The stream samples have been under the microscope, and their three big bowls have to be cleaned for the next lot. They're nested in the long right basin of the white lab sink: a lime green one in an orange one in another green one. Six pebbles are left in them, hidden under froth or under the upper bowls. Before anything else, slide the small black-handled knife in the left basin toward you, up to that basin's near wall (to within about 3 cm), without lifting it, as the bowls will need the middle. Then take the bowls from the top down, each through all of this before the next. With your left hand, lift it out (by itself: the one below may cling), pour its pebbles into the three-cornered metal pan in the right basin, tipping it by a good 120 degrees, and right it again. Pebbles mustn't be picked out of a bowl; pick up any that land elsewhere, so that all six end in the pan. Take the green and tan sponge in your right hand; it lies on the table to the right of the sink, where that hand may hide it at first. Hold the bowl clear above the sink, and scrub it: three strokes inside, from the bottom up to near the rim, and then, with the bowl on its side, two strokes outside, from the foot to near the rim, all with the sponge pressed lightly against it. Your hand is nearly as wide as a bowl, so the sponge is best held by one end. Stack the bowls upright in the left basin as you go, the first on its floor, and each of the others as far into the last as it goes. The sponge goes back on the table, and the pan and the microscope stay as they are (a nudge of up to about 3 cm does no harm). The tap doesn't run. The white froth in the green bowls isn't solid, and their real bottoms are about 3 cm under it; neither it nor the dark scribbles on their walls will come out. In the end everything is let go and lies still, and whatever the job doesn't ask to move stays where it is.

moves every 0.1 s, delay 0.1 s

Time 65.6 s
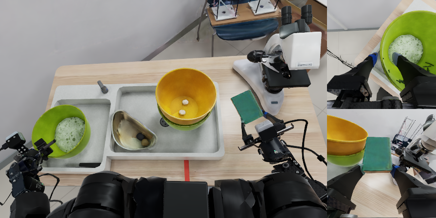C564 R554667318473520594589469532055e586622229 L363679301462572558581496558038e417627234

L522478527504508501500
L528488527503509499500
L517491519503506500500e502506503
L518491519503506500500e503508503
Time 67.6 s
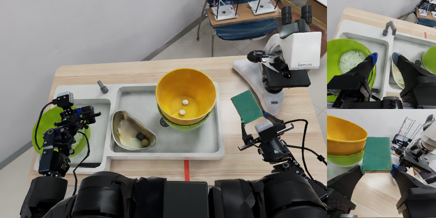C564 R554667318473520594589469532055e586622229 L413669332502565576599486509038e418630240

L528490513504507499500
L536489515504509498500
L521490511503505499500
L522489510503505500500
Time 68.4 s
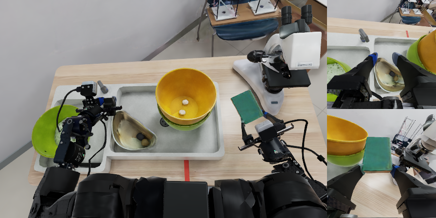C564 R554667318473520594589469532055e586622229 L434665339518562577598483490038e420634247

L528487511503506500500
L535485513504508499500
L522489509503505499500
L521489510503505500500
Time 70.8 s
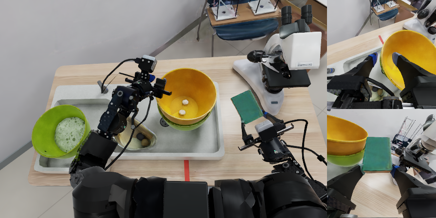C564 R554667318473520594589469532055e586622229 L479658352539563568589492456038e434640272

L498496503
L497496503
L498496503
L498497502
L498498502
L499499501
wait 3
L500509500
L500518500
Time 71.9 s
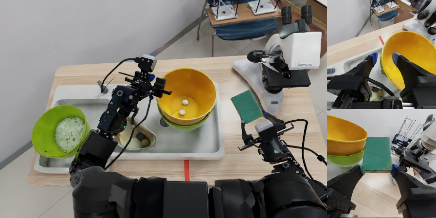C564 R554667318473520594589469532055e586622229 L479657353539561569590492457038e434641271

L499524499
L501523497
L502518497
L502512497
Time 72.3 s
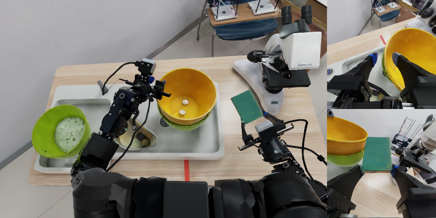C564 R554667318473520594589469532055e586622229 L478663354538561570590492457038e435642270

L502511497
L501510498
L501512497
L502512498
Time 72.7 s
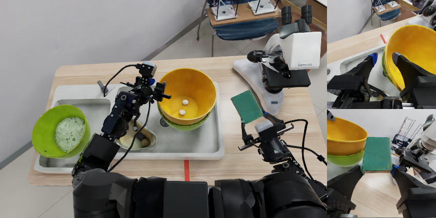C564 R554667318473520594589469532055e586622229 L478666354538561570590492457038e436642270

L502512498
L502511497
L501508497
L502505497
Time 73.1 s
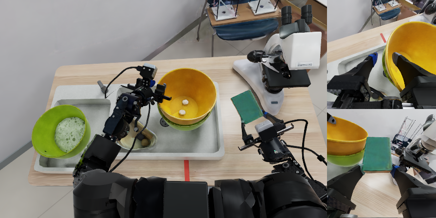C564 R554667318473520594589469532055e586622229 L478669354538561569590492458038e436643269

L502503498
L502503498
L502503498
L502503498
L501503498
L500502498
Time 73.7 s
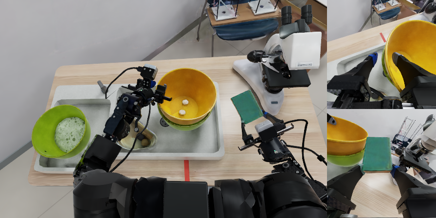C564 R554667318473520594589469532055e586622229 L479669353538561569590492457038e436643269

hold
hold
L500501499500500500461
L500501499500500500461
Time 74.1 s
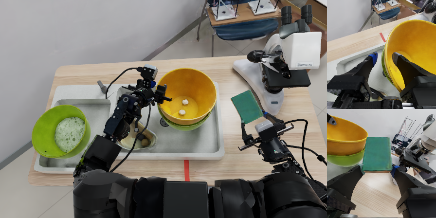C564 R554667318473520594589469532055e586622229 L479669353539561569590492457024e436643269

L499501500500500500476
L499500500500500500494
L500499501501500500495
L500499501501500500495
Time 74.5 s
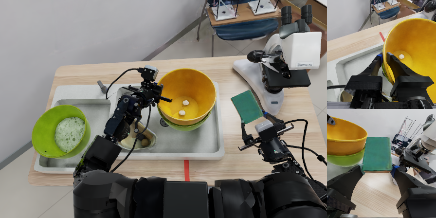C564 R554667318473520594589469532055e586622229 L479670353539561569590492456006e436643269

L500490501
L500481501
L501476500
L501470503
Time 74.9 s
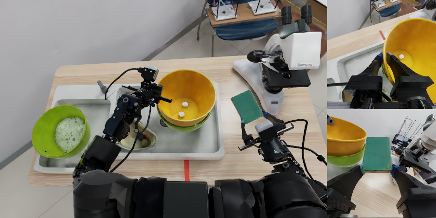C564 R554667318473520594589469532055e586622229 L479668351538564567590492456006e436643269

L501478504
L501487504
L501493503
L501493503
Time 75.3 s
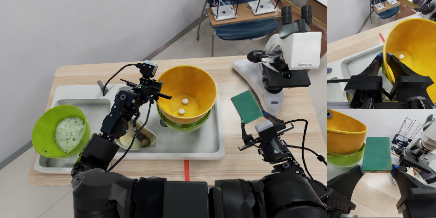C564 R554667318473520594589469532055e586622229 L479664352538563568590493456006e435642270

L501493503
L501494502
L501495502
L500497502
L500498501
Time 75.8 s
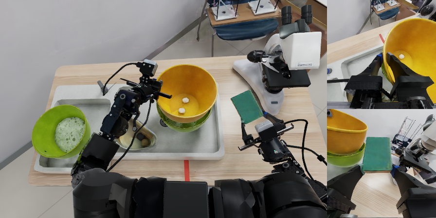C564 R554667318473520594589469532055e586622229 L479662352539562568590492456006e435642270

hold
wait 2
L496478497501502501495
L491455495502504503495
L482443493505508506495
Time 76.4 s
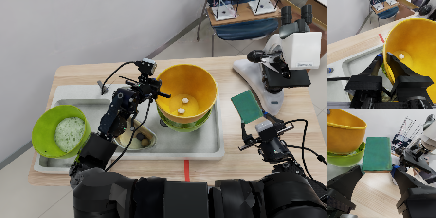C564 R554667318473520594589469532055e586622229 L477655351539563567588494454006e432639270

L477447488506512508495
L471465486506511511495
L470477487506509512495
L476489488503507510495
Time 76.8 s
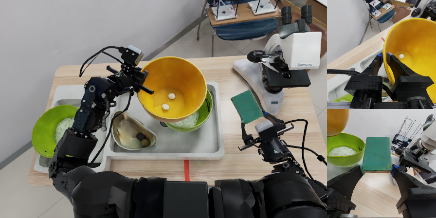C564 R554667318473520594589469532055e586622229 L467638346542562566580509441006e423631269

L473497489503506510495
L468504488503507512495
L472506491501505511495
L474507493502505511495
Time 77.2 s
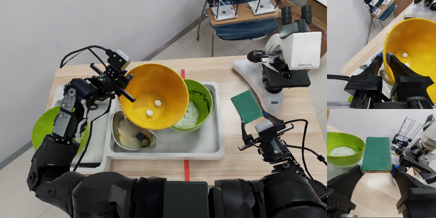C564 R554667318473520594589469532055e586622229 L456636342539565566570526434006e416625262

L472510493504507514495
L468514494504506518495
L474515496504506518495
L479514497504505518495
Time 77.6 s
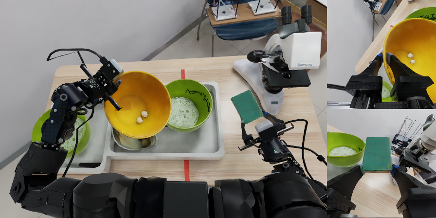C564 R554667318473520594589469532055e586622229 L448639341532567568557543430006e413621257

L480514497504504518495
L484511497504504518495e494485492
L487510496504505518495e494483494
L489508496503505519495
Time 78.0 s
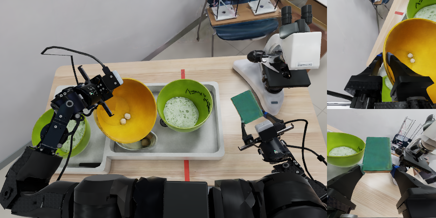C564 R554667318473520594589469532055e586622229 L442643340519568570539561431006e411617254

L490505497504504519495
L494503496504504519495
L496502495504504519495
L501502495505503519495
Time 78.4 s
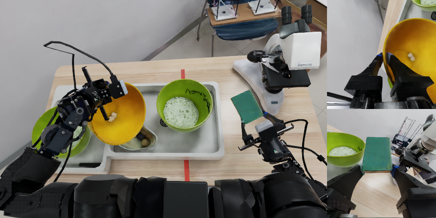C564 R554667318473520594589469532055e586622229 L440643339507566575517573434006e410615253

L504503495505503519495
L510504494505504518495e501502503
L513505493506505517495e501504504
L514500493508505517495
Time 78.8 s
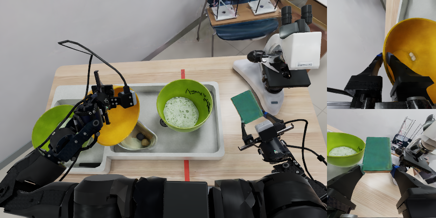C564 R554667318473520594589469532055e586622229 L444644336495560580494579440006e411616254

L515498492508504516495
L517499490507504515495
L517500490507504514495
L516501489507504513495
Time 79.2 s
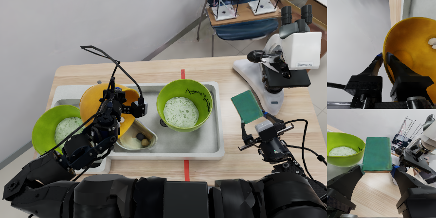C564 R554667318473520594589469532055e586622229 L451643333489548587474583451006e413621255

L516502488507504513495
L516503487507504513495
L516504487508504513495e505509504
L515505487508504513495e505509503
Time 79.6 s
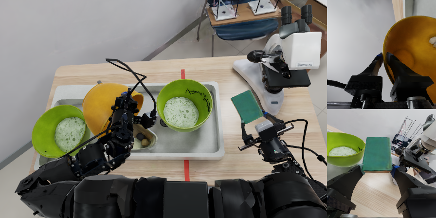C564 R554667318473520594589469532055e586622229 L458644328487536592456581462006e415626256

L515504487508504512495
L514504486509502512495
L513509484508502512495
L512510485507502512495
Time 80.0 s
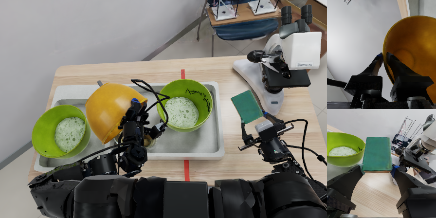C564 R554667318473520594589469532055e586622229 L465646322488521597441577476006e418631256

L508509488506501511495
L507507490506500508495
L502504493504500505495e506509489
L502503494503500505495e505508487
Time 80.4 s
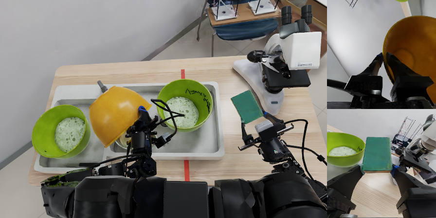C564 R554667318473520594589469532055e586622229 L468648319489515598435573482006e421634255

L500502495504499506495
L502503494504499505495
L502503494504499506495
L503503493504500506495
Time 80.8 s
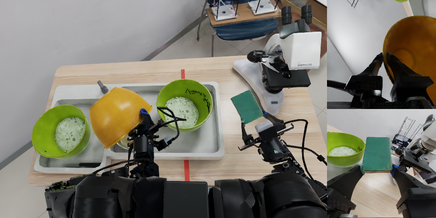C564 R554667318473520594589469532055e586622229 L469650318488510599431570484006e422637252

L502502494504500505495
L501501496503499503495e504505494
L500500497e503504494
L498499498
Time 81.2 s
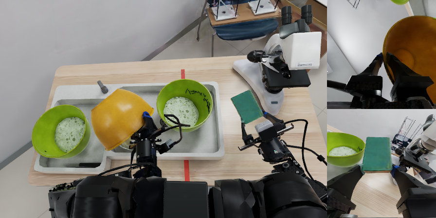C564 R554667318473520594589469532055e586622229 L471651316488508599429568486006e423638251

L498498499
L499497500
L499497499
L499498499
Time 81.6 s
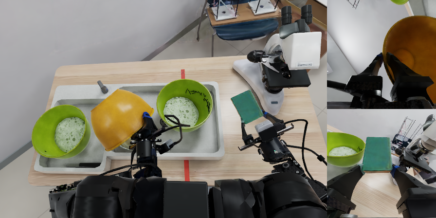C564 R554667318473520594589469532055e586622229 L470651316488507599428568486006e424638251

hold
hold
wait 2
L493498508498500493495
L485495516495500485495
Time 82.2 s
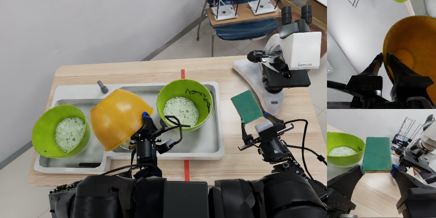C564 R554667318473520594589469532055e586622229 L469652317488512599432571483006e422636251

L481490521495499481495
L482483524497499481495
L484483525496499481495
L484482526496498482495
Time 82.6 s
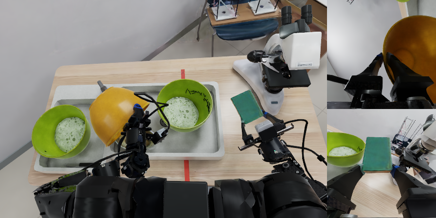C564 R554667318473520594589469532055e586622229 L462649325490523597451584475006e418631252

L486481525496498482495
L486481524495498482495
L488482522495497482495
L488483521495496482495
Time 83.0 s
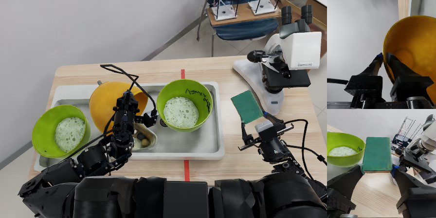C564 R554667318473520594589469532055e586622229 L457643334494535594475590465006e415626254

L490486519495497482495
L490486518495497483495
L492488516495497482495e502502506
L493488516495496482495e503504506
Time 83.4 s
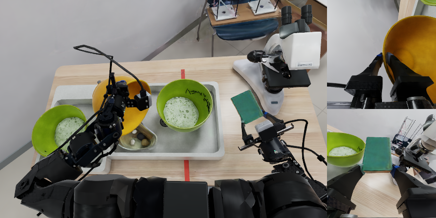C564 R554667318473520594589469532055e586622229 L452639341499545589499589455006e415625257

L495490515495496481495
L496490514495497481495
L496491513496497481495
L497491513496497481495
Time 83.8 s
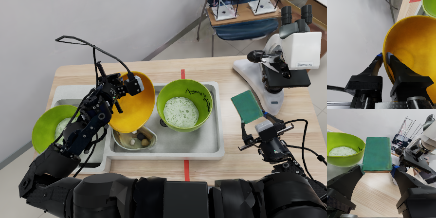C564 R554667318473520594589469532055e586622229 L449637346506553585523582447006e416626259

L498493512495497480495
L498493512495497480495
L498494512495497480495e500495508
L499495512495497480495e499494508
